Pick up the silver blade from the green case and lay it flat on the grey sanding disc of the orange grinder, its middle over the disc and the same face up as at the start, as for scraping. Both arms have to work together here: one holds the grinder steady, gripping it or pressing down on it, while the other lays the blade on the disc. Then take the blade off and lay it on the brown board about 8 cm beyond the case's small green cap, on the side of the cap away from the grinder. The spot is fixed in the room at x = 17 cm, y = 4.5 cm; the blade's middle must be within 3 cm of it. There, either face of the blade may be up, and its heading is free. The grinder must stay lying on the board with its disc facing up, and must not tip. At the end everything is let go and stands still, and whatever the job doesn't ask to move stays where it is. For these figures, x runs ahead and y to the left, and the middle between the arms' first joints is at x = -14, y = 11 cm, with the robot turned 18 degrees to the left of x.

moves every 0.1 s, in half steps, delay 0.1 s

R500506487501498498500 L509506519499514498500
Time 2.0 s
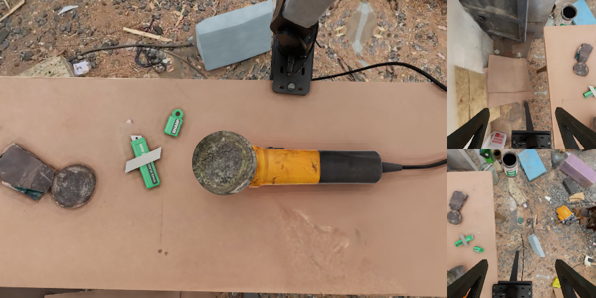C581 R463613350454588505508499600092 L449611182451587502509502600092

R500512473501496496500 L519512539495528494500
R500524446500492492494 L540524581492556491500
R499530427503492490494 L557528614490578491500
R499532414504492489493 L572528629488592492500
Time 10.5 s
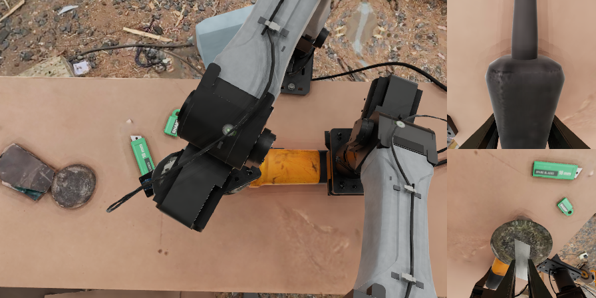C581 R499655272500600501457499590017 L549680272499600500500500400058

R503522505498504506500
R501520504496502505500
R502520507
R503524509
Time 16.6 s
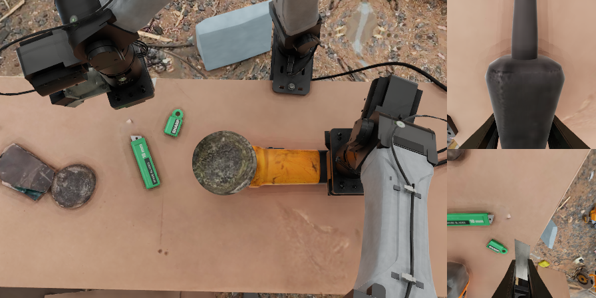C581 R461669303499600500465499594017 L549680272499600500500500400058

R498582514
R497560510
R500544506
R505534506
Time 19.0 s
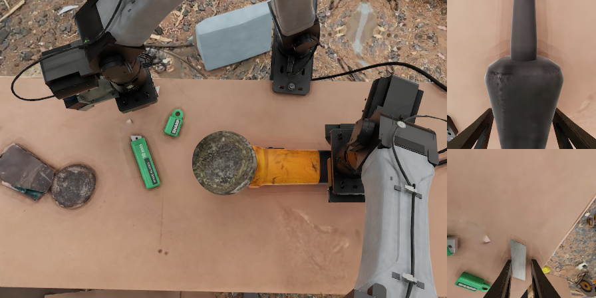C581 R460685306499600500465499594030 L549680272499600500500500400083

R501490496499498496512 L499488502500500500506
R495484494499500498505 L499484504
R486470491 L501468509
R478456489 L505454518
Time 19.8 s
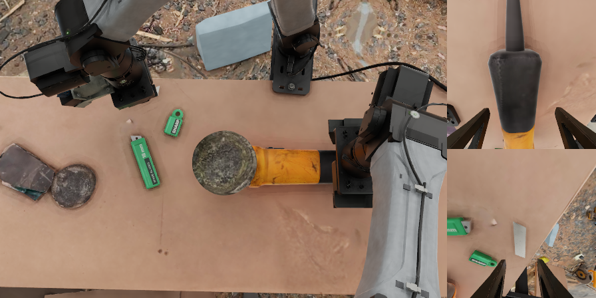C581 R462676306507600503465500594044 L549671270497600494500494400092

R476394489493500515500 L508382528516498495500
R478410489493498517500 L507404525516498495500
R485446493494500513500 L504442514512498495500
R493472496495500511500 L501466511512498495500
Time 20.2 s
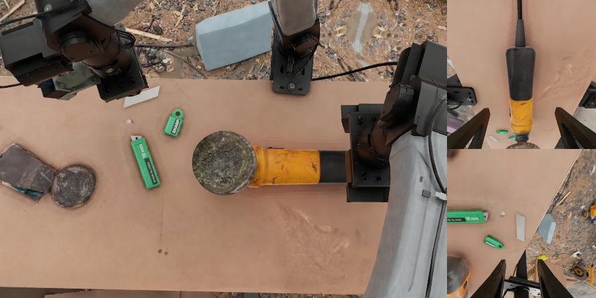C581 R460664306506600502465500594044 L550657272497600496500496400092

R495478496495500509500 L500476508509498497500
R497478497496498507500 L500476506509498497500
R497480497496498507500 L499476504509498497500
R497480497496500507500 L499476504509498497500
R497480497496500507500 L499476504507498496500
R497480497498500508500 L499476502507498496500
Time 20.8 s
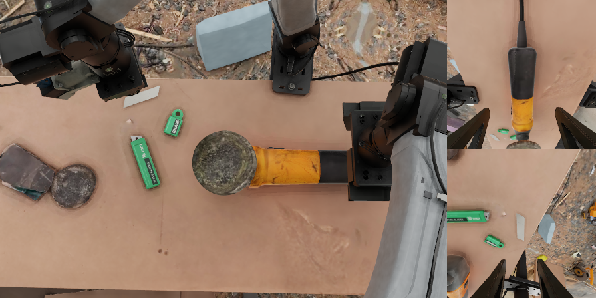C581 R460663306505600502465500594044 L550656273497600497500496400092

R497480497498500508500 L499476502507498496500
R497480497496500507500 L499476502507498496500
R497480497498500508500 L499476502507498496500
R497480497498500508500 L499476502507498496500
R497480497498500508500 L499476502507498496500
R497480497496500507500 L499480502507498498500
R497478497496500507500 L499488502
R497482497498500508500 L499496504
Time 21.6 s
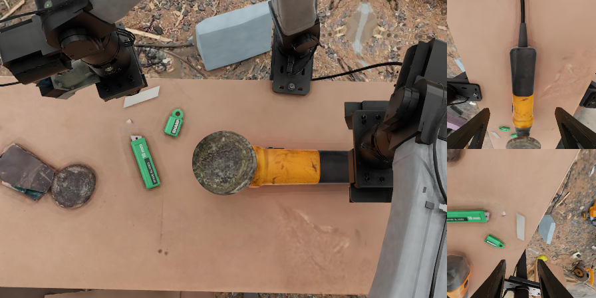C581 R460663306505600502465500594044 L550654273499600500499500400092

R497484497498500506500
R499486498498500506500
R497486497498500506500
R499486498498500506500
R497486497498500506500
R499486498
R499486498
R499486498
R499486498
R499486498
R498490499
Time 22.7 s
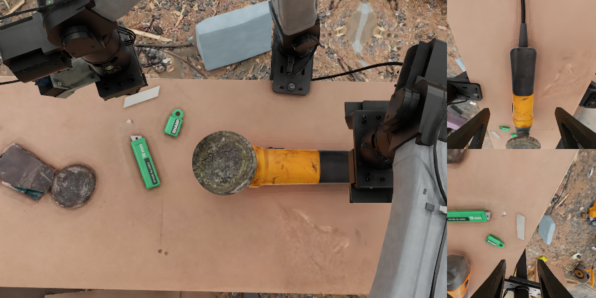C581 R460661306503600501465500594044 L550653273499600500500500400092

R498494499
hold
hold
hold
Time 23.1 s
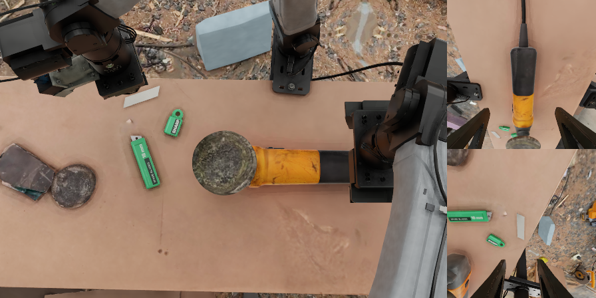C581 R460661306502600501465500594044 L550653273499600500500500400092

hold
hold
hold
hold
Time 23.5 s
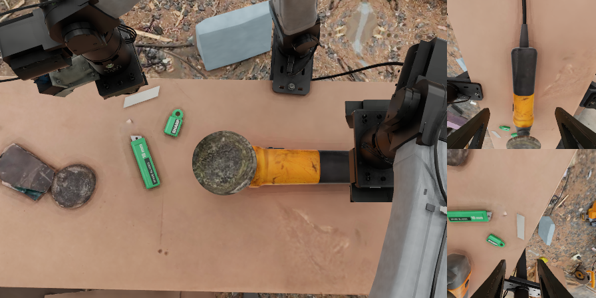C581 R460661306502600501465500594044 L550653273499600500500500400092

hold
hold
hold
hold
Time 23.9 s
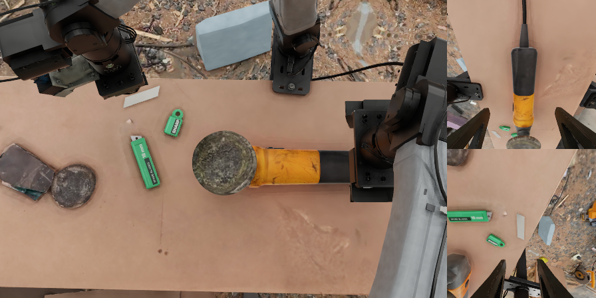C581 R460661306502600501465500594044 L550653273499600500500500400092

hold
hold
hold
hold
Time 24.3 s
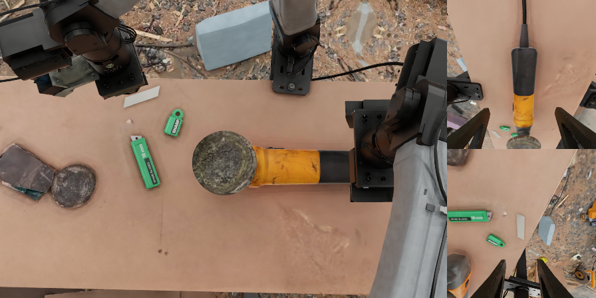C581 R460661306502600501465500594044 L550653273499600500500500400092

done
